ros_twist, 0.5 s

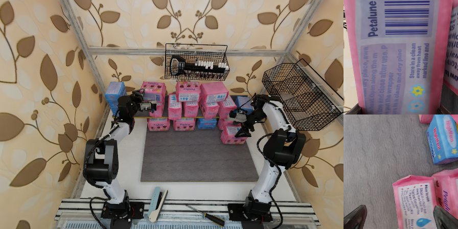R 379 -289 158, -1 49 -87, 98 -15 -9, 92. L 532 237 281, 94 -35 -5, -4 2 -100, 66. Camera -123 69 882, 64 1 -77, 1 -100 0

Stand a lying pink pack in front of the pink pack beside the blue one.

right_twist: {linear: {x: 0.001, y: -0.001, z: 0.000}, angular: {x: 0.00, y: 0.00, z: -0.01}}
right_gripper: {position: 0.093}
left_twist: {linear: {x: 0.000, y: 0.001, z: 0.000}, angular: {x: 0.00, y: 0.00, z: 0.00}}
left_gripper: {position: 0.025}
